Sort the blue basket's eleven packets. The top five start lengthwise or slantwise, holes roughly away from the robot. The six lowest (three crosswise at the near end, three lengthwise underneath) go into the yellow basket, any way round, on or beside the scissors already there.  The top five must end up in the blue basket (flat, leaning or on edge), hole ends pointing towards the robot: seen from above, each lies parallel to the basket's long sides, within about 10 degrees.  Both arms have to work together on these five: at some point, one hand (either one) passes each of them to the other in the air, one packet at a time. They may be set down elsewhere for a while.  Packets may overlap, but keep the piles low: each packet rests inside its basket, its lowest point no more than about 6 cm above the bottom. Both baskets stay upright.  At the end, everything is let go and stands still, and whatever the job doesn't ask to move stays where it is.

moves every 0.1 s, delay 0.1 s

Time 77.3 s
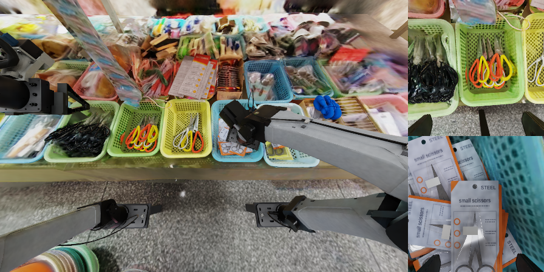C562 R541620308521592533593492463076 L409564305501588547600499500092

hold
R500507499
R500512500
R501516498
R504516494497500499500
R506517491496500499500
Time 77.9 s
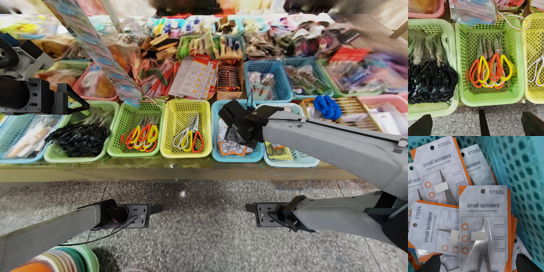C562 R540621310519591536593495463076 L409564305501588547600499500092

R506517491496500499500
R507519491496500499500
R507519491496500499500
R507518490495500498500
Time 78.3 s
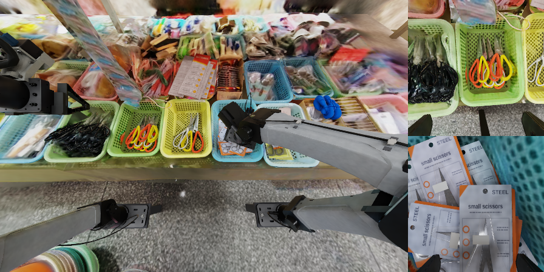C562 R539624310519591536593496463076 L409564305501588547600499500092

R507517490495500499500
R507515491496500499500
R507513490496500499500
R507511490496500499500
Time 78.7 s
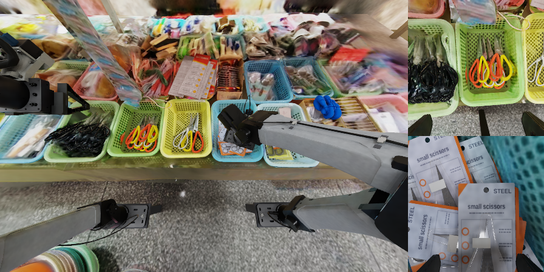C562 R539626310519591536593496463076 L409564305501588547600499500092

R507511491496500499500
R506510491496500499500
R507510491496500499500
R505508492496500499500
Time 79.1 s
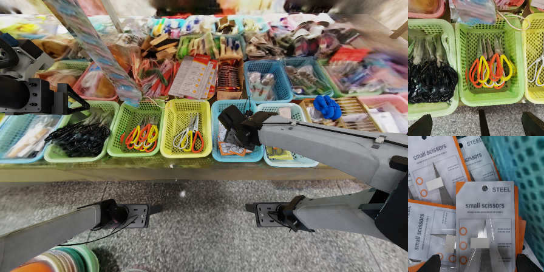C562 R540627309520592535593494463076 L409564305501588547600499500092

R503505495
R501503497
R501502498
hold
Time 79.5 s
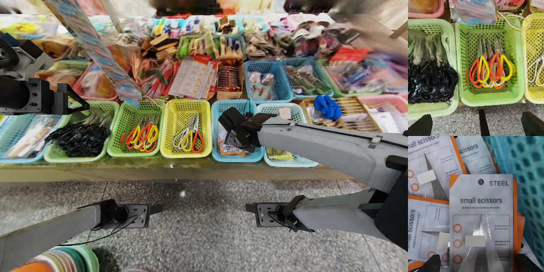C562 R540628308519592533593494463076 L409564305501588547600499500092

hold
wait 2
R501500499500500500494
R501500499500500500494
R501500500500500500488
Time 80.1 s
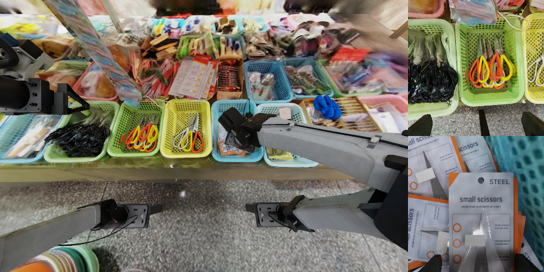C562 R541629308520592533593493463070 L409564305501588547600499500092

R500499501500500500488
R500499501500500500488
R500499501500500500488
R500499501500500500494
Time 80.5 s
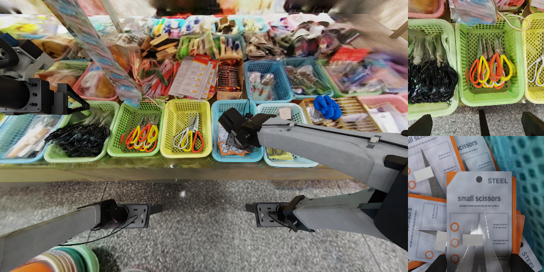C562 R541629308520592533593493463063 L409564305501588547600499500092

R500499501500500500494
R498492501503500501494
R496486502505500503504
R495478502508500504500
R493471503511501505500
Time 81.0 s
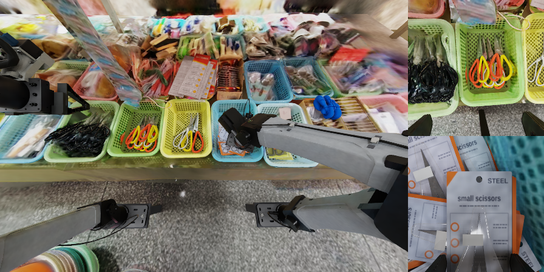C562 R541627308519592534593494463064 L409564305501588547600499500092

R493467503512501506500
R493467502513501505500
R495475501510501504500
R497483501507501502500
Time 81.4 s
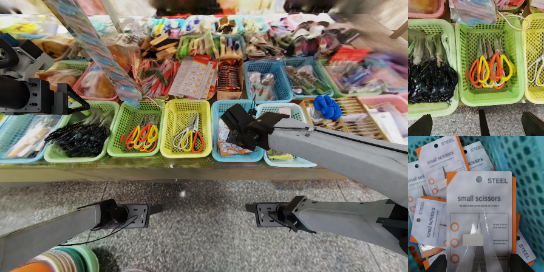C562 R539619308513590542593503464064 L409564305501588547600499500092

R499490501505502501500
R499492500504501500500
R499492500504501500500
R499492501504501500500
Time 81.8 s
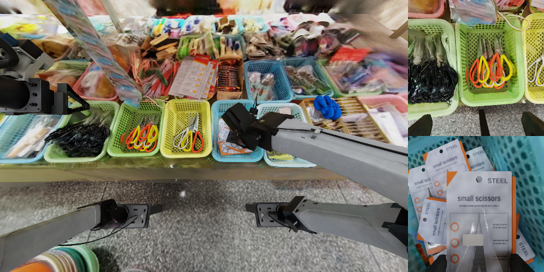C562 R539619308513589543593504463064 L409564305501588547600499500092

R499493501504501501500
R500494501503501501500
R500497500
hold
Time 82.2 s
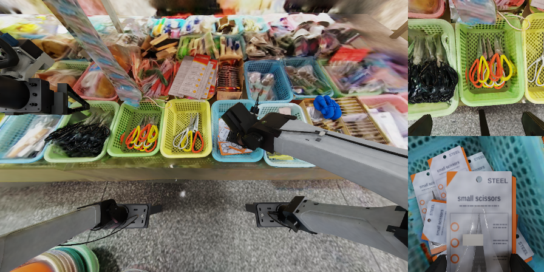C562 R539617309513588546593506463064 L409564305501588547600499500092

hold
hold
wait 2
R505495502500497499500
R511489503500493499500
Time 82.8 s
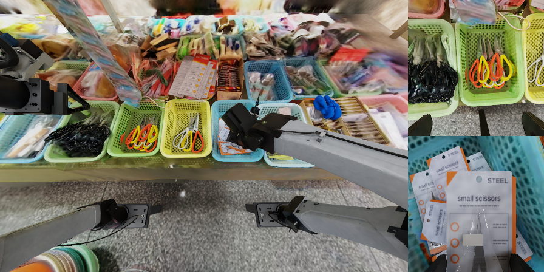C562 R539617308513588546593505463064 L409564305501588547600499500092

R521479505499488497500
R529474505498484496500
R534477506497481495500
R534479507497478496500
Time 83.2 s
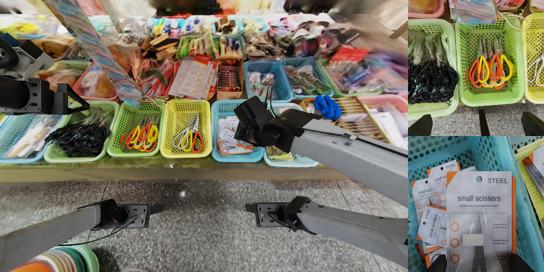C562 R548609310511587548596503472064 L409564305501588547600499500092

R532484506496478495500
R532491505496478496500
R533496505497479496500
R534499505497480497500
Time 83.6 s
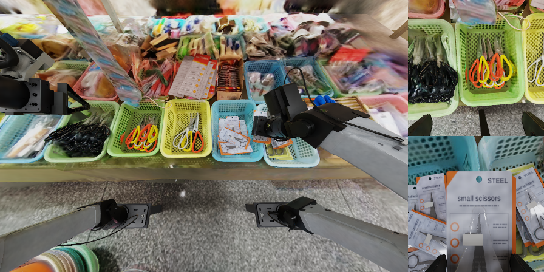C562 R561604313509587549599498485064 L409564305501588547600499500092

R534503506497479498500
R533505507498479498500
R532506507498478499500
R527515506499477498500
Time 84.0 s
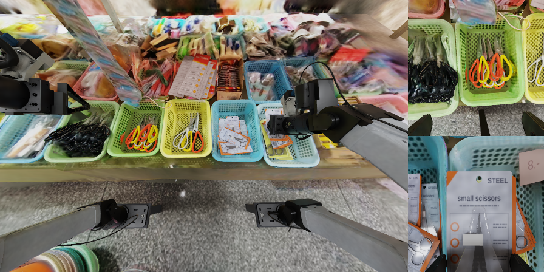C562 R576605315507587548600493497064 L409564305501588547600499500092

R524523507499476498500
R520531505498475499500
R516535504497476499500
R510533503498478500500
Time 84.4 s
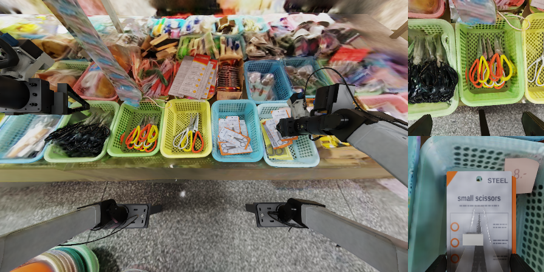C562 R587611317504587550598488513064 L409564305501588547600499500092

R505529502498481501500
R502522501499485502500
R501519501499487502500
R501517502499489503500
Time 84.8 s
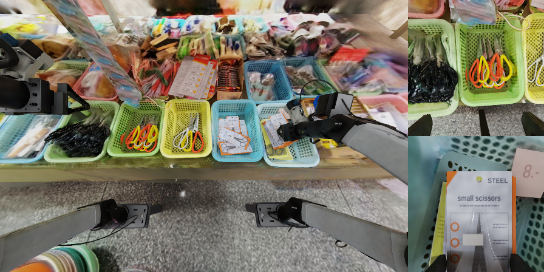C562 R590618317500587550595485526064 L409564305501588547600499500092

R501517502499490503500
R500516501499492503500
R499514500499493503500
R498513500499494504500
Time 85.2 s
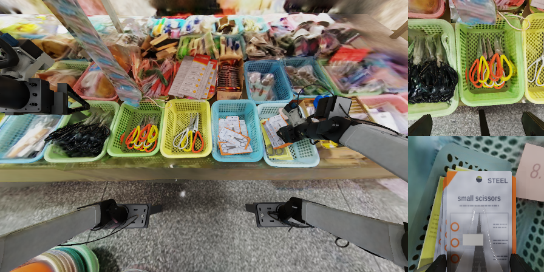C562 R591621318498587549593484532064 L409564305501588547600499500092

R498514500500496504500
R497512500500497504500
R496511499499497505500
R497510500499497505500
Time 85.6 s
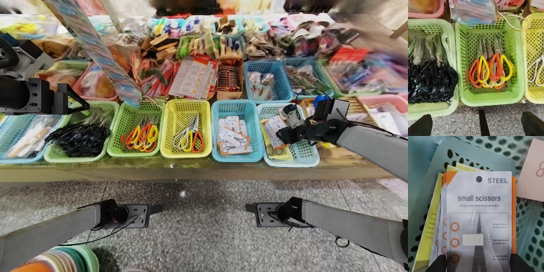C562 R591623318497587550593484533064 L409564305501588547600499500092

R497509500499497505500
R497508500499498505500
R497507500499498504500
R497507500499498504500
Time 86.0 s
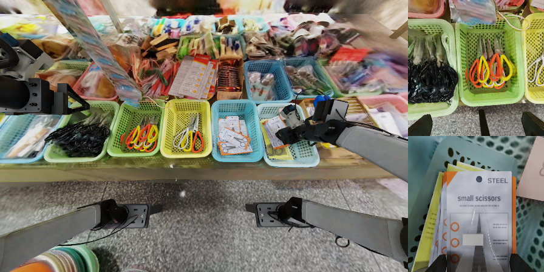C562 R591624318497587550593484534064 L409564305501588547600499500092

R497507500499498504500
R497505500499498504500
R498502500500498503500
R498501501
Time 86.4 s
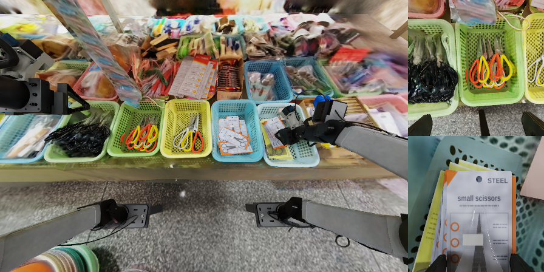C562 R591625318494587549593487535064 L409564305501588547600499500092

hold
hold
hold
hold
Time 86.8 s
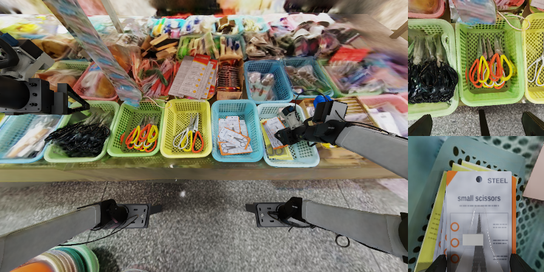C562 R590626318492587549593488536064 L409564305501588547600499500092

R500500500500500500514
R501500500500500500513
R501499500500501499507
hold
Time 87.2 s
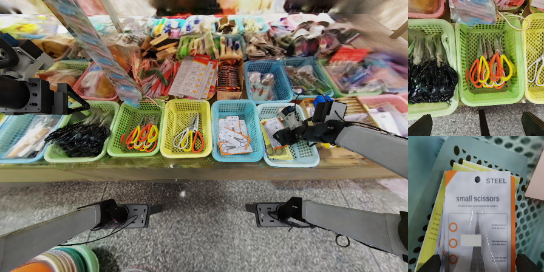C562 R590626318492587549592488536076 L409564305501588547600499500092

hold
R501499500
R501494500502501499500
R502489501503501498500
R502480501507501498500
R501471501510500497500
R490466499506496499500
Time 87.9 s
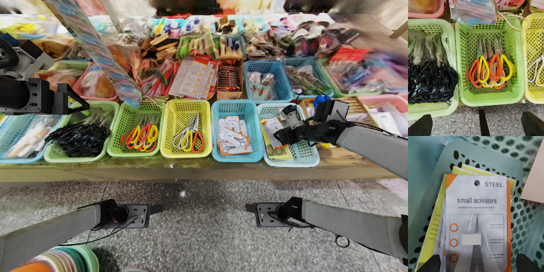C562 R590622319493584553592485536076 L409564305501588547600499500092

R479467496500491501500
R466461499496485502500
R456448507498480502500
R453454509500480502500
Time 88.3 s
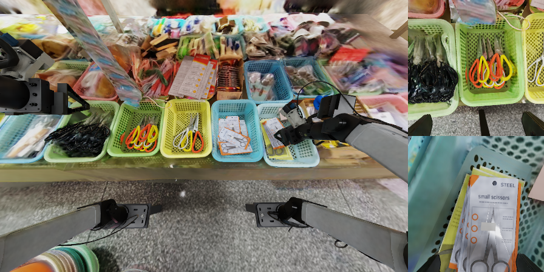C562 R582614314486589543588492547076 L409564305501588547600499500092

R453466507501483502500
R454479502499485502500
R454486501498487502500
R454490502498489501500
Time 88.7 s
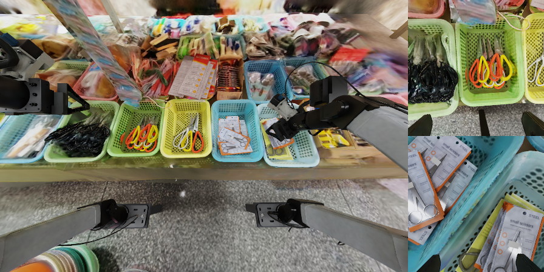C562 R567606314477590538578493563076 L409564305501588547600499500092

R454493500496491501500
R457501499495491501500
R461507500495490500500
R463512500495490500500
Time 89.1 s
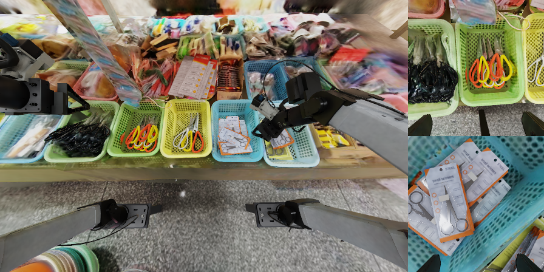C562 R552608313472592528568499573075 L409564305501588547600499500092

R475506502498493500500
R480507504499494500500
R483508505499494500500
R482512504498493500500
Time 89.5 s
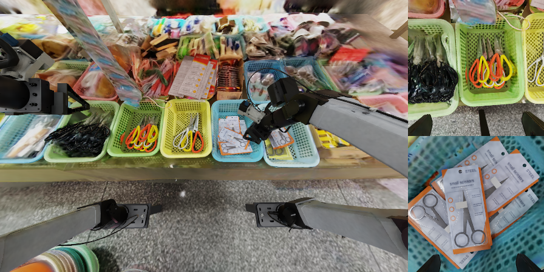C562 R545614312471593520562502578076 L409564305501588547600499500092

R483511504499493500500
R486505504501493501500
R487504503500494501500
R489504502500494501500
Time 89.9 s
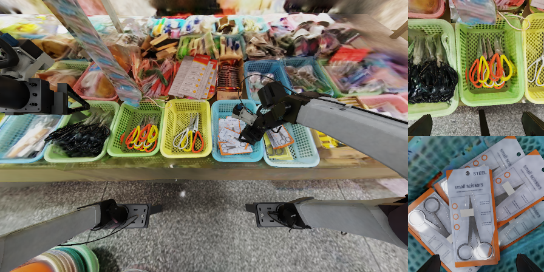C562 R543618312471594517558504581076 L409564305501588547600499500092

R488504502500494501500
R488503502501494501500
R488503502500494501500
R488504501500495501500
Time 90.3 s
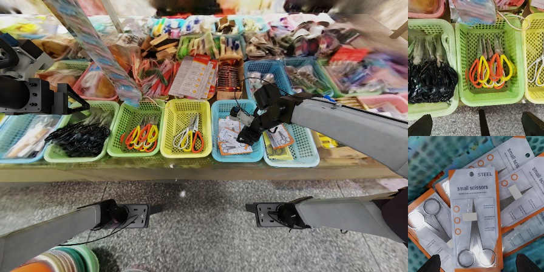C562 R541621312471595514555504583076 L409564305501588547600499500092

R489502502500495502500
R491499502501496502500
R492498502501497502500
R492497502501497502500
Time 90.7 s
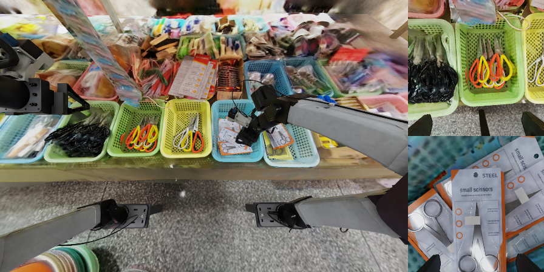C562 R540622312471595513554505584076 L409564305501588547600499500092

R493497502501498502500
R493497501501498502500
R494497502
R495497502
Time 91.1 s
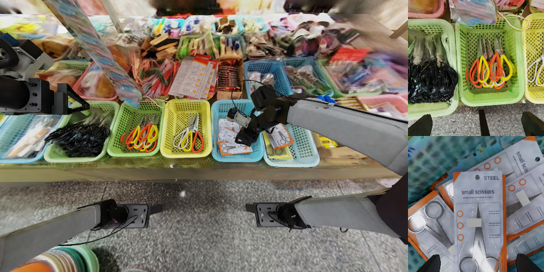C562 R539622312470594513553505585076 L409564305501588547600499500092

R497497502
R498498502
R500498502
hold
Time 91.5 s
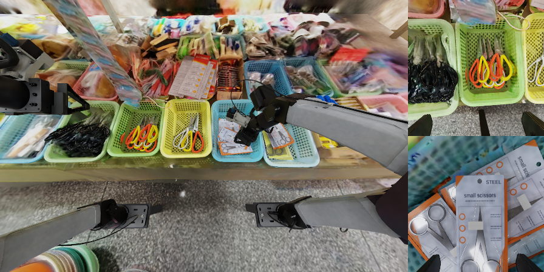C562 R538622312469594513552505585076 L409564305501588547600499500092

hold
hold
hold
R498507502501500500500
R496512504502499500500
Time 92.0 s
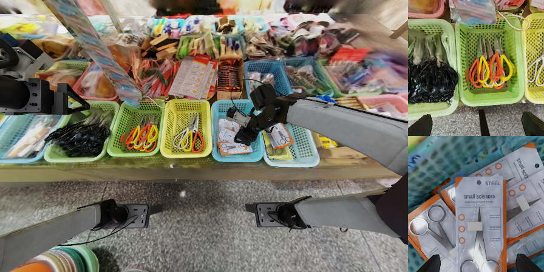C562 R538621313469594515552504585076 L409564305501588547600499500092

R496516502
R500520495498500499500
R502521492
R504521488497500498500
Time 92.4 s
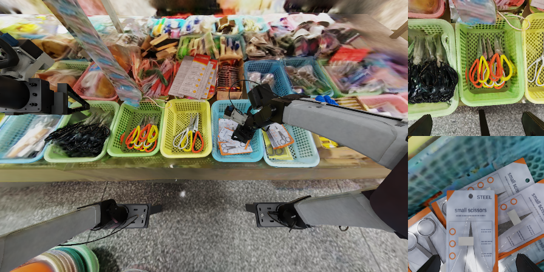C562 R536623317467592519551501586076 L409564305501588547600499500092

R504521487496500498500
R504518488496500498500
R505518488496500498500
R506519487496501498500
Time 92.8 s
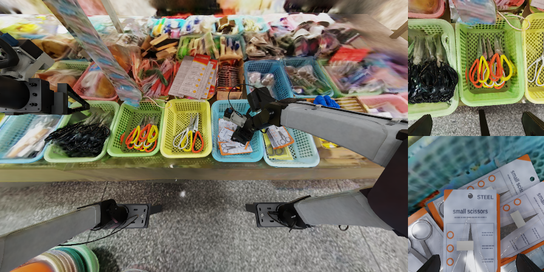C562 R536626317467592519551501586076 L409564305501588547600499500092

R506517486496501498500
R506515487496501498500
R505512488496501498500
R505511489496501498500
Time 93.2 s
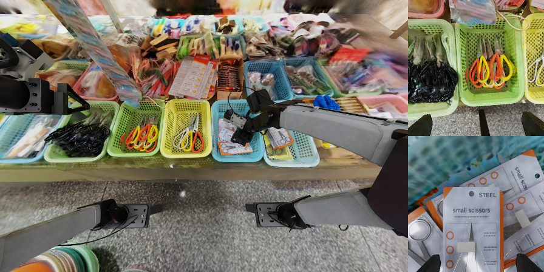C562 R536627316467592519551501586076 L409564305501588547600499500092

R505511489496501498500
R505511489496501498500
R504509491497500498500
R503505495
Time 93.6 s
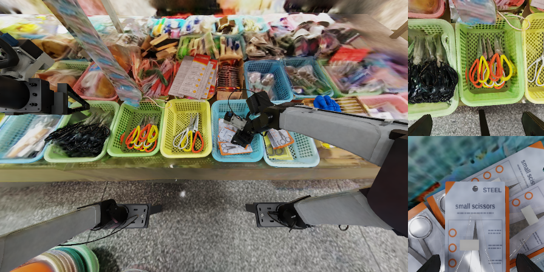C562 R537629314468593517551502586076 L409564305501588547600499500092

R502503498
R502502499
R502502499
R502501499
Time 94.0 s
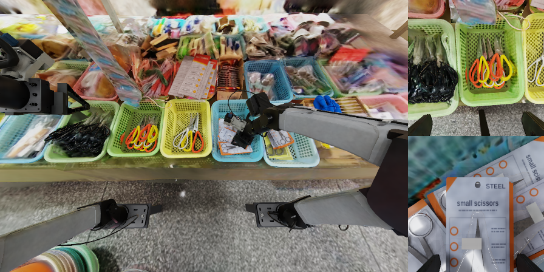C562 R537630313468593516551503586076 L409564305501588547600499500092

hold
hold
hold
R500500500500500500494
R500500500500500500494
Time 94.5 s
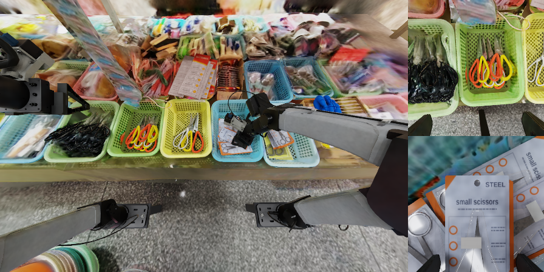C562 R537630313469594516551502586073 L409564305501588547600499500092

R500500500500500500488
R500500500500500500488
R500500500500500500488
R500500500500500500488
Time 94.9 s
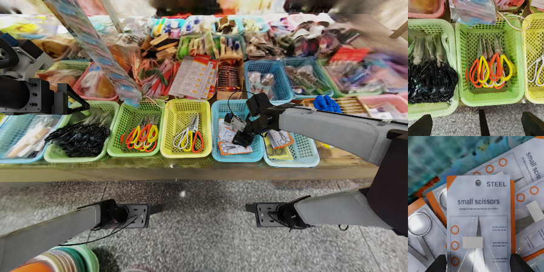C562 R537630313469594516551502586064 L409564305501588547600499500092

R500500500500500500494
R500500500500500500494
R500494500502500501494
R500487500504500502504
